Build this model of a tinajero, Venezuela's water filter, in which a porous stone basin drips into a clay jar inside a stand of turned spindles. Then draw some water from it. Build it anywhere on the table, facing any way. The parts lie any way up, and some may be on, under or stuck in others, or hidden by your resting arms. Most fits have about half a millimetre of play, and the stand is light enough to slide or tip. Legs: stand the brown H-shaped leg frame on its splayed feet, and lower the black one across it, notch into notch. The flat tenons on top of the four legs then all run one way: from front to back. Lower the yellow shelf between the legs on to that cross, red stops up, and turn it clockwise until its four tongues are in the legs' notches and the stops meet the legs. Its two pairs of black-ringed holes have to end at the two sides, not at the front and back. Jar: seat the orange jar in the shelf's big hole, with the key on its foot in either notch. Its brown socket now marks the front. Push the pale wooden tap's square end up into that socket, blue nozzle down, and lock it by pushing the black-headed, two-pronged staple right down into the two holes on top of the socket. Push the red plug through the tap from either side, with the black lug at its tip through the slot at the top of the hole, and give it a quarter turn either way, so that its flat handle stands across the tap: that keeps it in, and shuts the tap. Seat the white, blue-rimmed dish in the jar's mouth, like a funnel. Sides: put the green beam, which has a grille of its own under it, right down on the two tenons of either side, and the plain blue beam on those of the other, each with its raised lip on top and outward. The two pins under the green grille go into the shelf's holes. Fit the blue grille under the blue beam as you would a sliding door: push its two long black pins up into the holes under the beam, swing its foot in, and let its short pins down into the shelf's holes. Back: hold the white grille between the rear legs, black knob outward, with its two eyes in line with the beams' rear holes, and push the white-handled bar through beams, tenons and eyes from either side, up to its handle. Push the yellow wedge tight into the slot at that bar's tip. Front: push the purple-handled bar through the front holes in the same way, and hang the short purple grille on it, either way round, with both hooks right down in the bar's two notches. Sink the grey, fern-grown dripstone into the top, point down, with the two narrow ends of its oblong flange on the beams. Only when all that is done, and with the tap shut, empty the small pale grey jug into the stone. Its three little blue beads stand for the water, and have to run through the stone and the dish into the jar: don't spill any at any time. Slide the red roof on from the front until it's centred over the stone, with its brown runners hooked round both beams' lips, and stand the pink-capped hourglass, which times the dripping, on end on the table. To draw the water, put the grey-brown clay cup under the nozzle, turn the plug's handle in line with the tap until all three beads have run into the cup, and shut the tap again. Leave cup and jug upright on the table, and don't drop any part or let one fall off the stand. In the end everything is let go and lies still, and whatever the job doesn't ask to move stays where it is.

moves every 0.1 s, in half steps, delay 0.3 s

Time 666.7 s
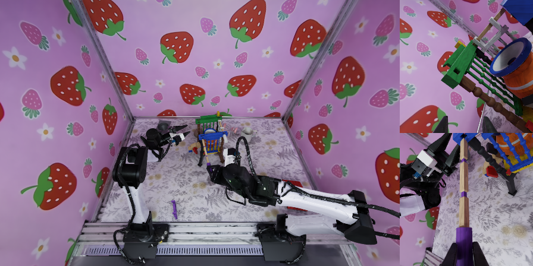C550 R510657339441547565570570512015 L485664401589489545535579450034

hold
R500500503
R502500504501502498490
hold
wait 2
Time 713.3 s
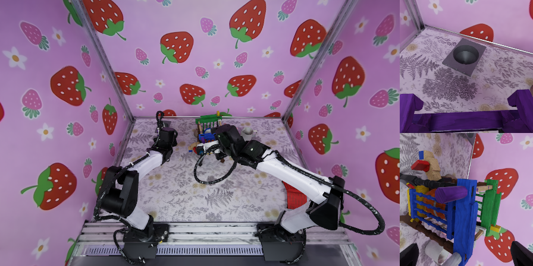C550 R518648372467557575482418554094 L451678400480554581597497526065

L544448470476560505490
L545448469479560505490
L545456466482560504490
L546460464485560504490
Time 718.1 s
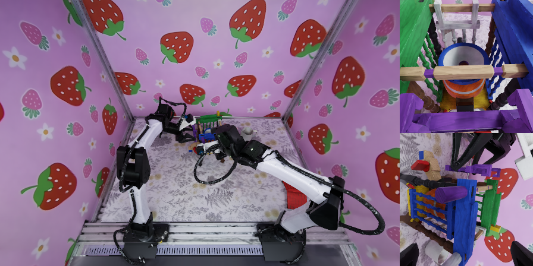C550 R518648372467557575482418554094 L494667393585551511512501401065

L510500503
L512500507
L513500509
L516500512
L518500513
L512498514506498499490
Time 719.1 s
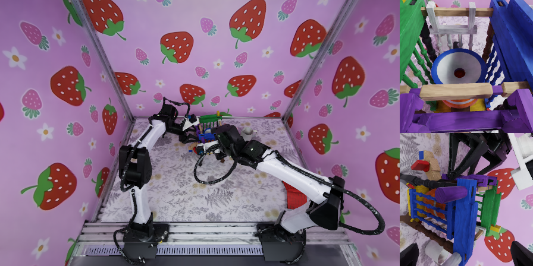C550 R518648372467557575482418554094 L499668393586551509511499401065

L499498512506498502490
L498498509
L498498509
L498500506
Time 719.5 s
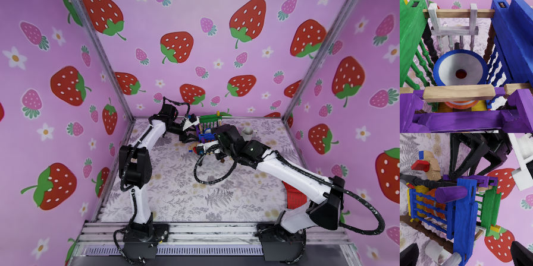C550 R518648372467557575482418554094 L499668393586550509511500401065

hold
hold
hold
hold
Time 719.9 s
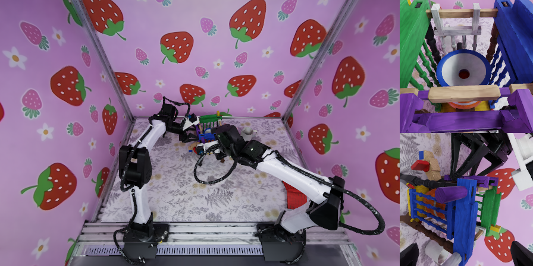C550 R518648372467557575482418554094 L498668394585551511512501401065

L504498501
L510498500
L513498502
L516498502
L518498503
L516496505
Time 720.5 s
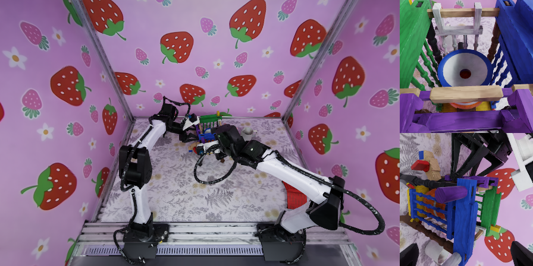C550 R518648372467557575482418554094 L499668394585551511512502401065

L511494506
L506492505
L502494504
L503494502
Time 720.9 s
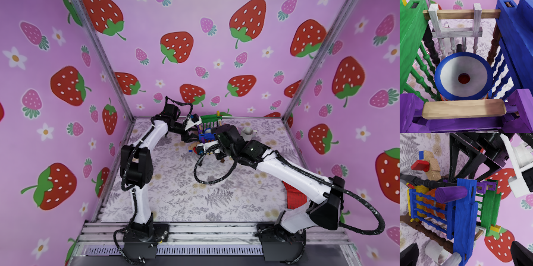C550 R518648372467557575482418554094 L501668394585551511512501401065

L503494502
L503494502
L503494502
L502494501
L502496501
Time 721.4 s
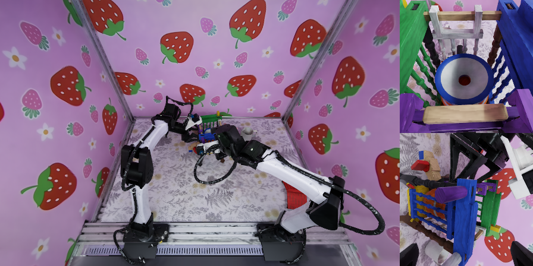C550 R518648372467557575482418554094 L502668394585551511512501401065

L502496501
L502496501
L502496501
L502496501
L502496501
L502498501
L503500500
hold
L503502500500502497490
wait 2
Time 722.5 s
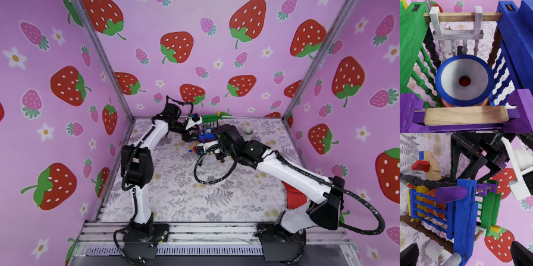C550 R518648372467557575482418554094 L502668395585551511512501401065

hold
hold
hold
hold
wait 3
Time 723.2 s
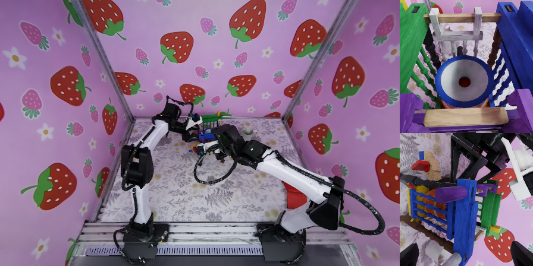C550 R518648372467557575482418554094 L502668395586551511512501401065

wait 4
L500504500
L499508502
L499510502
L499512502500500503490
L497516500
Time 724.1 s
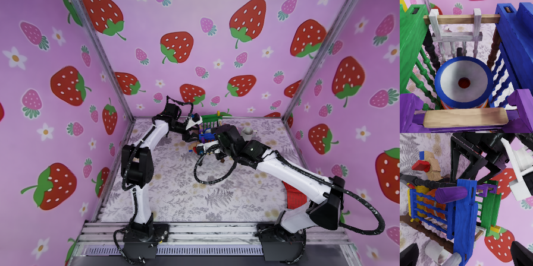C550 R518648372467557575482418554094 L502668395586550510511501401065

L497518500
L497522500
L497524500
L497524500
L496522499
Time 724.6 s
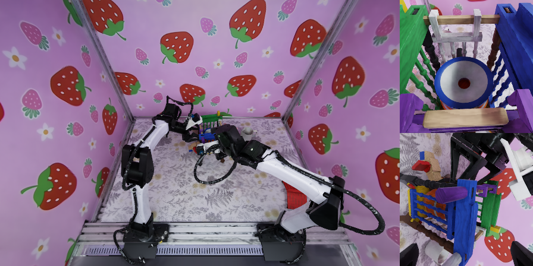C550 R518648372467557575482418554094 L503668395586549510511502401065

L496522499498498506490
L496522499496498505490
L496522499496498505490
L496520499496498505490
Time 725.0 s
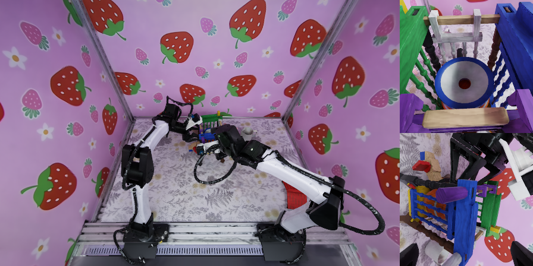C550 R518648372467557575482418554094 L503668395587549510510503401065

L496516499496498505490
L496508499
hold
hold
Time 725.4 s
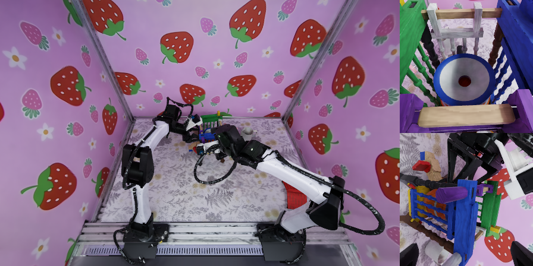C550 R518648372467557575482418554094 L503671395586550510511502401065

hold
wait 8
L500500500
L500500500501500498514
L500500500501500498508
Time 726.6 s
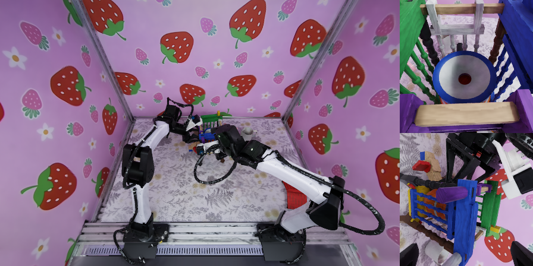C550 R518648372467557575482418554094 L502671395586550510511501401065

L500500500501500498507
L504494498
L504490498502502494500
L506488499502504494500
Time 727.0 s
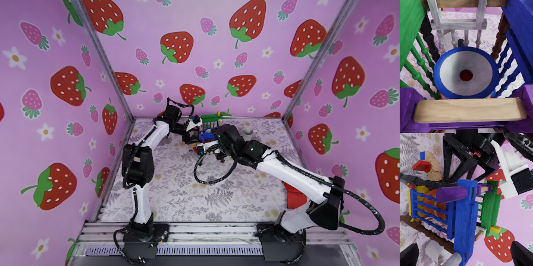C550 R518648372467557575482418554094 L502672395584553511512501401073

L506486499502504494500
L506486499502504494500
L504486501502502494500
L503488502
